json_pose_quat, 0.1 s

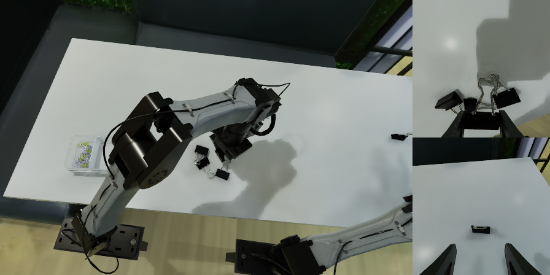R 377 -674 96, 85 7 -53, 4 -100 -7, 57. L 264 -63 58, -11 10 -99, -72 -70 1, 40. Camera -14 7 712, 44 -2 -90, 12 -99 8
{"right": {"position": [0.377, -0.674, 0.096], "rotation": [0.041, -0.875, 0.001, -0.483], "gripper": 0.057}, "left": {"position": [0.264, -0.063, 0.058], "rotation": [0.023, -0.918, 0.389, 0.071], "gripper": 0.040}}

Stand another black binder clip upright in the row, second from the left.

{"right": {"position": [0.377, -0.673, 0.091], "rotation": [0.046, -0.875, 0.005, -0.482], "gripper": 0.058}, "left": {"position": [0.266, -0.065, 0.061], "rotation": [0.024, -0.919, 0.388, 0.065], "gripper": 0.034}}
